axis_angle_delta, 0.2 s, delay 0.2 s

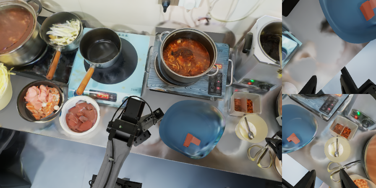R 266 -286 254, 47 31 -83, 55 -83 0, 44. L 235 164 154, 21 -23 -95, -74 -67 0, 42. Camera 89 139 1018, 32 5 -95, 17 -99 0

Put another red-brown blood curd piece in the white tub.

right position: 0.0 0.0 0.0
left position: 0.5 -5.5 0.2; rotation: -0.10 -0.03 -0.99 14.5; gripper: 4.3
